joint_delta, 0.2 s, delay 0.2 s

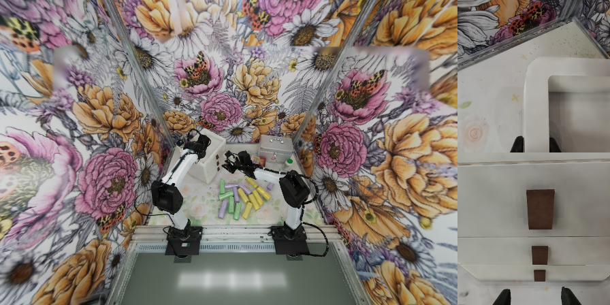R joints 37 110 72 11 -22 -8, 394 74 167, 43 79 -43, 87 -49 -4, 42. L joints -17 98 97 -70 -44 -71, 386 308 259, 43 59 -68, 86 -50 10, 17. Camera -128 55 901, 65 -1 -76, -1 -100 1

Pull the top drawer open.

R507501515540514512499 L500500500500500500486
